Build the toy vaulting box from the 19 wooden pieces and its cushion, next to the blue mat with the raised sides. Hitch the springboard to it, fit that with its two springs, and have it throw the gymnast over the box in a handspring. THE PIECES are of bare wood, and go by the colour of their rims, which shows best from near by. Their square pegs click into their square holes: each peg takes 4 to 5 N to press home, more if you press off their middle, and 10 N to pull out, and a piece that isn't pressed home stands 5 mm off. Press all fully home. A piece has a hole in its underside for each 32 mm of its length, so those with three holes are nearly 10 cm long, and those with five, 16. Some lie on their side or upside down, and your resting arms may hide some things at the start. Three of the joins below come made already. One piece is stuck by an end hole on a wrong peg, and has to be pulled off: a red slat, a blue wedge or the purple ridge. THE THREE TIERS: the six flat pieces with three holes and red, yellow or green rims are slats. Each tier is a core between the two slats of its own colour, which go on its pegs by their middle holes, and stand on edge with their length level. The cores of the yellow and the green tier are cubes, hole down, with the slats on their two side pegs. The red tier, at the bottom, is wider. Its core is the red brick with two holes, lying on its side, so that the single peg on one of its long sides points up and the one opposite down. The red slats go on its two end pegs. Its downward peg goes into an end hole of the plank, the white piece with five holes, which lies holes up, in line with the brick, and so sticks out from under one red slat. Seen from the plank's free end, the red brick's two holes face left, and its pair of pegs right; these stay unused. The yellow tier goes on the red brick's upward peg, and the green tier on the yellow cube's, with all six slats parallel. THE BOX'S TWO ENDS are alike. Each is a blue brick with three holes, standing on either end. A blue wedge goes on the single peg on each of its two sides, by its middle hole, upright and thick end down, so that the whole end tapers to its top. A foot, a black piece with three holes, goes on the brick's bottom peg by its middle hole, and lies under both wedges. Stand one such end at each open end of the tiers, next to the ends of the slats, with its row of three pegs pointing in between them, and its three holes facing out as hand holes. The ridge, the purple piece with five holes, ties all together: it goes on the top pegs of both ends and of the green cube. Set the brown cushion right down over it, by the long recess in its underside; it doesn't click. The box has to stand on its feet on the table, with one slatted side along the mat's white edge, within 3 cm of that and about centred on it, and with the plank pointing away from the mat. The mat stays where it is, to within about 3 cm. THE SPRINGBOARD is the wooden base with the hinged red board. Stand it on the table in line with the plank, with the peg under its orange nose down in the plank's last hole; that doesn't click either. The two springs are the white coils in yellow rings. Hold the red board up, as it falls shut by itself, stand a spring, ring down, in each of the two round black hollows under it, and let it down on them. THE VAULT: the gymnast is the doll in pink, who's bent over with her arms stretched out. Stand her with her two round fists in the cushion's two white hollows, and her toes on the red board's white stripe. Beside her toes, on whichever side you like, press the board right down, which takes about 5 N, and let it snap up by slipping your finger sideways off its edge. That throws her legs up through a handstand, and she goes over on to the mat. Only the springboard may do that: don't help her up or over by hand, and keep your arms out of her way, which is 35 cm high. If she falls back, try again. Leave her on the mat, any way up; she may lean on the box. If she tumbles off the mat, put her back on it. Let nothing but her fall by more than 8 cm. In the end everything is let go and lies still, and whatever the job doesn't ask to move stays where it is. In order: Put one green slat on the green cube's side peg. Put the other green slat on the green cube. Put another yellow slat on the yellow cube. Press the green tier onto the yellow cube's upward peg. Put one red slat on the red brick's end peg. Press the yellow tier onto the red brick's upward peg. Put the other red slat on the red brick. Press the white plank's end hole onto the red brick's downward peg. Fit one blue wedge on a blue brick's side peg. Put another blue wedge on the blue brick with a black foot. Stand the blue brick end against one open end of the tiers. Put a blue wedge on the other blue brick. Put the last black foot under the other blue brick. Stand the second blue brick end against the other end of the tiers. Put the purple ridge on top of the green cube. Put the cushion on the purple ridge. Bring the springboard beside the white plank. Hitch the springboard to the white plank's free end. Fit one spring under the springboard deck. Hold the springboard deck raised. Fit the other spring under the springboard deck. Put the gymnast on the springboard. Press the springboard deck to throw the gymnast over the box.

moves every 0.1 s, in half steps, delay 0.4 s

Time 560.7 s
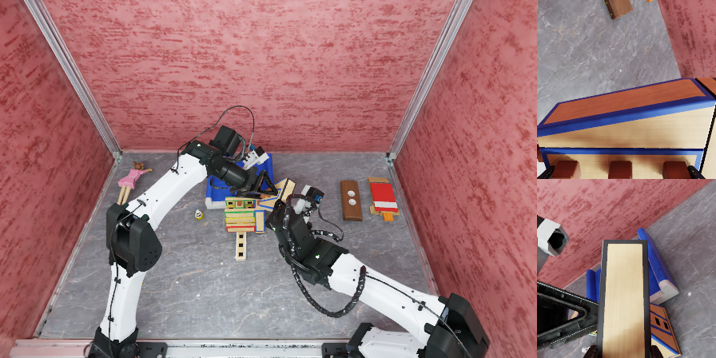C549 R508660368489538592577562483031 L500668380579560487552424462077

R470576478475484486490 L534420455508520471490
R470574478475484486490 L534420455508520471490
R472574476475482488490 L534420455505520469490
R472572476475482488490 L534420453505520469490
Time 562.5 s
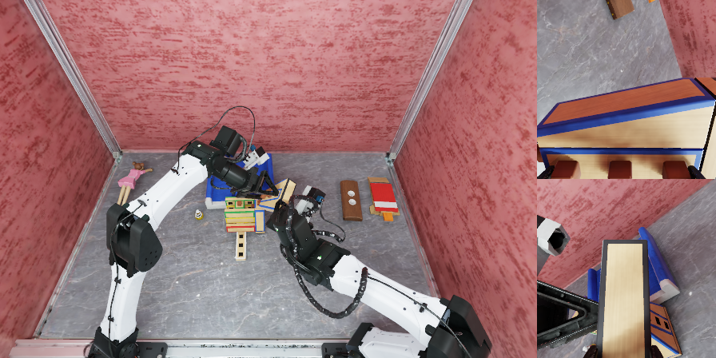C549 R508662368488538592576563484031 L501668380579560486551424460094

R507490509 L476502506499496506500
R517486517496500502490 L469496509499496506500
R536476527492498503490 L457486510499494506500
R559470537488498501490 L450480504497496506500
R552480526488498497490 L454494500493496509500
R550472516488492499490 L446494503493494511500
R549462510488486501490 L440494503493492513500
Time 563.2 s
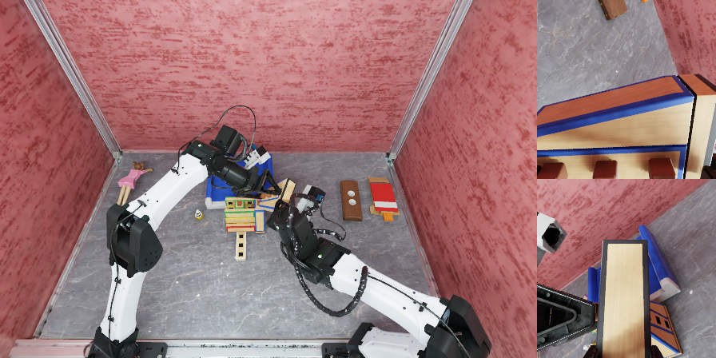C549 R509660370486538591574565484031 L501666381580559487550424458095

R563450515488486503490 L434490506491492513500
R551450510494490504490 L442498505491492513500
R544454498491484507490 L440496505493484509500
R545458492485480511490 L438502503492476505500
